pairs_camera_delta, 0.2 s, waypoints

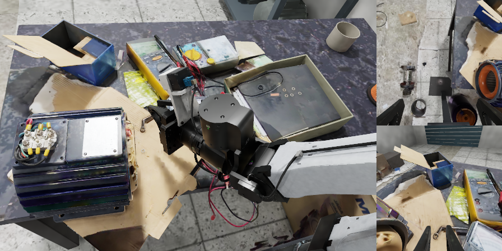R -61 -35 529, -69 -45 56, 72 -48 51, 21. L -415 -20 246, -23 6 97, 96 -15 24, 95. Camera 555, 13 -52 -85

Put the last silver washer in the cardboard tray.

R: position x=-2 y=+61 z=+4 rotation rx=-1.3 ry=-1.3 rz=-4.3 grip=+1 | L: position x=+0 y=+0 z=+0 rotation rx=+0.0 ry=+0.0 rz=+0.0
